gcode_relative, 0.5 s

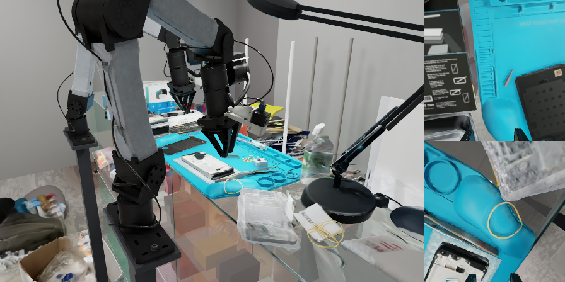R 238 -250 97, 10 -15 -98, -87 -49 -2, 27. L 326 140 100, 14 -1 -99, -6 -100 0, 33. Camera -141 -825 371, 48 81 -34, 86 -51 0

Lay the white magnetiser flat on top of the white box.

T1 G91 G1 X-7.7 Y-42.4 Z-1.3 A0.5 B1.6 C0.0 S28.1
T2 G91 G1 X4.7 Y-61.2 Z-1.4 A-0.2 B-7.9 C-2.5 S38.0
